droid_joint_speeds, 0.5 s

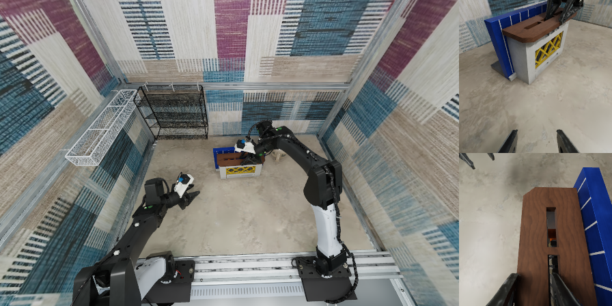R joints 22 128 120 -62 -43 -63, 423 -11 164, -4 73 -68, 100 5 -1, 36. L joints 7 65 27 -4 47 34, 292 215 131, 58 -67 -46, -75 -66 0, 42. Camera -46 56 799, 63 -1 -77, -3 -100 -1

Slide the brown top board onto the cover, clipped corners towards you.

[0.00, 0.02, 0.02, 0.00, 0.00, -0.02, 0.61, 0.00, 0.00, 0.00, 0.00, 0.00, 0.00, 0.55]
